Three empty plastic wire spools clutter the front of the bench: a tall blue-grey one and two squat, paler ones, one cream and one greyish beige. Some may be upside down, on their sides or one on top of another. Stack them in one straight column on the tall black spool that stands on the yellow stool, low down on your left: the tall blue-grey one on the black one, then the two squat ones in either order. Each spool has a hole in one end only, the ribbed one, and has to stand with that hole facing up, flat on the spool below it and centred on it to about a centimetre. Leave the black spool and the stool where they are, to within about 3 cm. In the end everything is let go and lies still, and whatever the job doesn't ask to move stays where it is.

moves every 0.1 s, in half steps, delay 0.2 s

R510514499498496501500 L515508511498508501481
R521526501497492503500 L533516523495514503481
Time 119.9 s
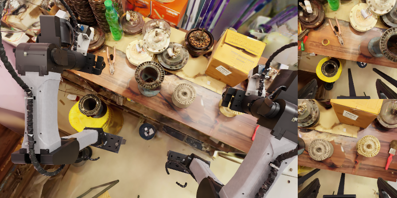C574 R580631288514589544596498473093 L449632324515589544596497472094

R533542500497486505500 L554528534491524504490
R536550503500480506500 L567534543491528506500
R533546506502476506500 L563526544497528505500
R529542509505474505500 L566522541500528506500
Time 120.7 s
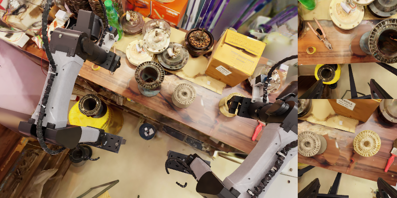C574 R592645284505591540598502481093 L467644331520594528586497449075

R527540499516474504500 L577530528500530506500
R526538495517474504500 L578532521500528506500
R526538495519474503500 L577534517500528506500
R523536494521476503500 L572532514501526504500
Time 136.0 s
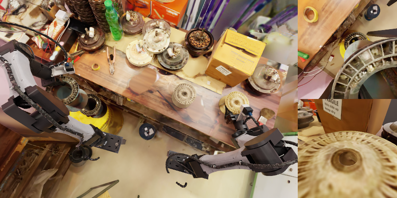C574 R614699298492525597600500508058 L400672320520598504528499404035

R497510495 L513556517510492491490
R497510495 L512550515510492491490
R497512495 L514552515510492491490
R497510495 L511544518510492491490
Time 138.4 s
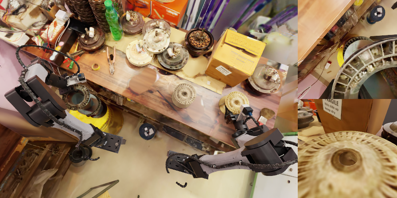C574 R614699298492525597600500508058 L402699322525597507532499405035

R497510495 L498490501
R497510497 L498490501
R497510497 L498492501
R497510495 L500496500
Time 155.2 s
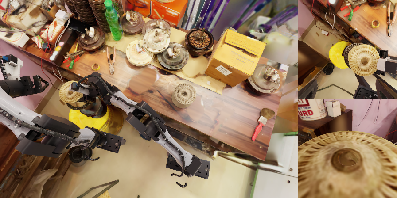C574 R406689310405532495495502600058 L388646306503591541598489517093

R496482499
R497486503
R497488503
R497490503
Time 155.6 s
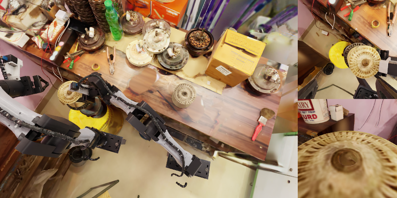C574 R405688309405529493493501600058 L388646306503591541598489517093

R499492502
hold
hold
hold
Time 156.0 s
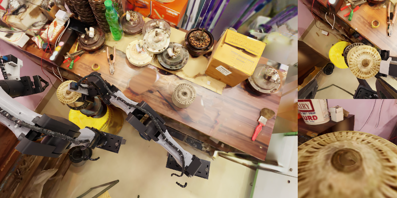C574 R405686309404529493493501600058 L388646306503591541598489517093

R502508506
R500518508
R500518508
R502526508
R503534505
R504536507
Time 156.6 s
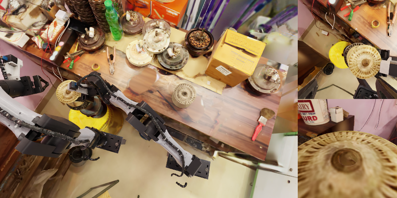C574 R404687310404528493493500600058 L388646306503591541598489517093

R504534507
R503532505
R503530505
R504524507
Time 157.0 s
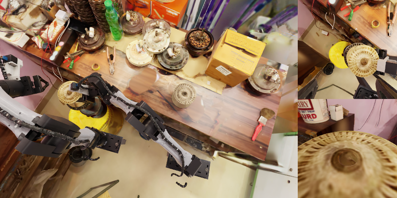C574 R404690310405529493493501600058 L388646306503591541598489517093

R504522507
R503520505
R503518505
R503516505
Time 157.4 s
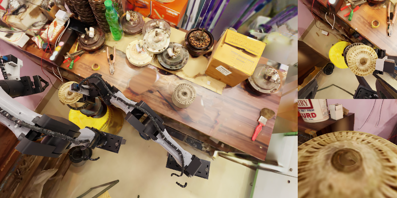C574 R404691310405529493493501600058 L388646306503591541598489517093

R503516505
R503514505
R503512505
R503512503
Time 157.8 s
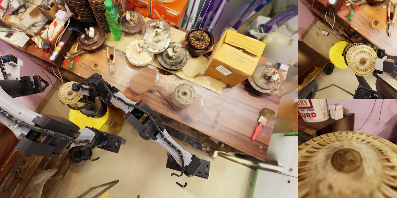C574 R404691310404528493493500600058 L388646306503591541598489517093

R502512501
R504510499
R504510499
R504510499
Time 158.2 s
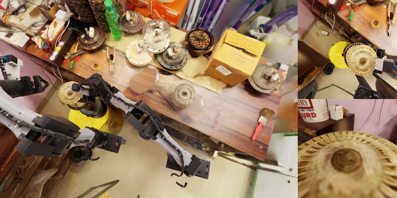C574 R404691310404528493492499600058 L388646306503591541598489517093

R502510499
R501510498
R502510499
R502510499
R502510499
R502510499
R502510499
R502510499498502499537
R501508498498502499537
R502508499498502499530
hold
R501492502
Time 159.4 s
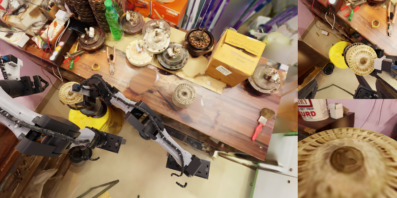C574 R404694310405529493493500600092 L388646306503591541598489517093

R500492500
R500492500
R500492500
R500492500
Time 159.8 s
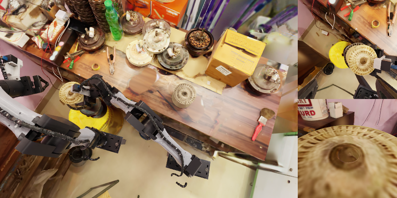C574 R404694310404529493493500600092 L388646306503591541598489517093

R500492500
R500492500
R500492500
R500492500
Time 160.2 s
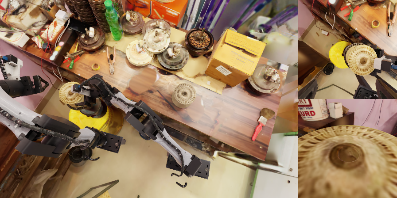C574 R404694310404528493493500600092 L388646306503591541598489517093

R500492500
R500494500
R500494500
R502494499
R500494500
R500494500
R500494500
R500494500
R504492501 L505490495497494505500
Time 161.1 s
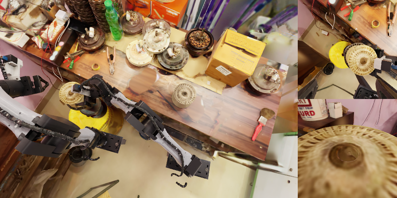C574 R405694310404529494494500600092 L388646306503591541598489517093

R508492500 L509480487495488512500
R519488501 L518460475493480520500
R525486502 L524448465493472529500
R528484505 L524442459493466531500
R529480507503498503500 L521444453496460532500
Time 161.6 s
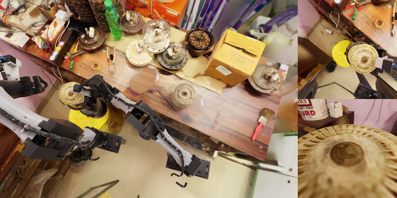C574 R407694309405530494494502600092 L390641303491591539597499525093

R528476505503496505500 L516448448499458529500
R528470503506494507500 L511448448502456531500
R526466504508494508500 L511450446506456530500
R526462506509494510500 L511448446509456529500
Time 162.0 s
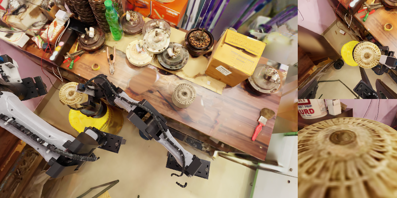C574 R412694310406532495496505600092 L394631295468587537590516541093

R526460506511494510500 L508450442513454528500
R526458506511494512500 L507448440516456529500
R524456506514492513500 L507450438520456528500
R524456506514492513500 L507450438522458527500
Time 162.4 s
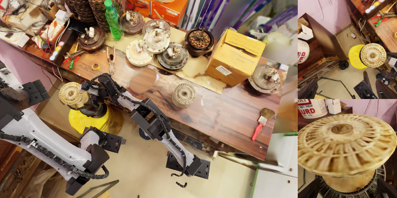C574 R417694310406533494497507600092 L398622286448578535577525559093

R524456506516492512500 L501460448520462522500
R526456506516492512500 L498468459517470518500
R531454508516494512500 L489480480509478510500
R535454509516494512500 L488488493506486507500
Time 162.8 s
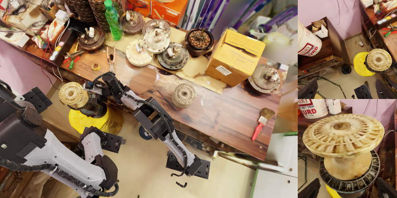C574 R422692311406533494496508600092 L402616277433567533563526573093

R550452524516498512500 L487490499503492505500
R559450538515500511500 L488490503501494504500
R560452542515502511500 L488492503501496504500
R565454543515504511500 L489492505
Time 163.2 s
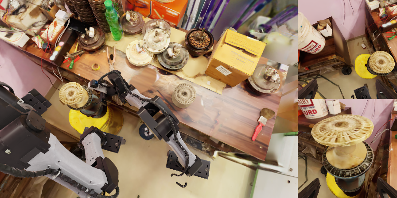C574 R430690314406533496498507600092 L401615276431566531559526576093

R569460534514504507500 L491492504
R571462533514504507500 L491492506
R552464526514500507500 L493492506
R556466525512500507500 L495492505
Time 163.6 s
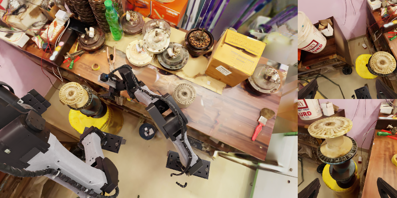C574 R442686321406533503506506600092 L401615275430566529558527577093

R561470521512500505500 L497492505
R574472522509502504500 L499492502
R559470522512502505500 L501494502
R561468519512502505500
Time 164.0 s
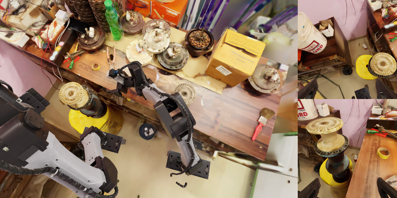C574 R453684325406533508511505599092 L400614276430565530557526578093

R564470515512502505500
R574470514511504503500
R559472512512502505500
R563470513512502505500
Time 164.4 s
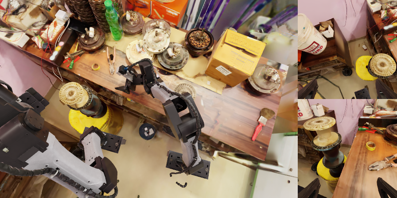C574 R464682329407533514517504598092 L400614276430564530557526577093

R566474508511502503500
R576474505509504504500
R562474507511502503500
R563474502511502503500
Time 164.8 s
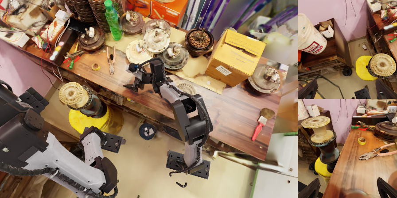C574 R476680331408533521523504597092 L400614276430564530557526578093

R564476498511502503500
R577478495509504504500
R562478499511502503500
R563478496511504503500
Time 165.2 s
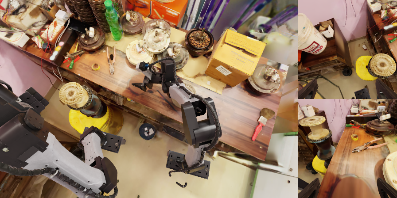C574 R487678332410533527530504595092 L400614276430564530557526578093

R565478487511504503500
R576478482509504504500
R562478490511502503500
R561478488511504503500
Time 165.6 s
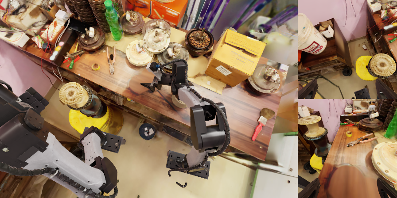C574 R499676331412533533537504593092 L400614276430564530557526578093

R561484480509504504500
R572484473509506504500
R560480483511504503500
R559482479511504501500
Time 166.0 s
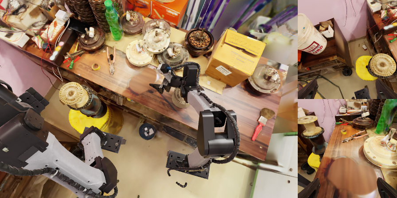C574 R511675329414533540544504590092 L400614276430564530557526578093

R559484472511504501500
R569486464509506502500
R551486474509504504500
R548488471511504503500
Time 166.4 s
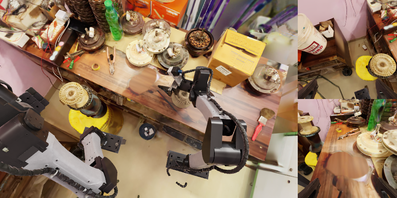C574 R523674325418532547551503586092 L400614276430564530557526578093

R551490464509506504500
R555488457511506503500
R567484456513510503500
R562488451513510503500
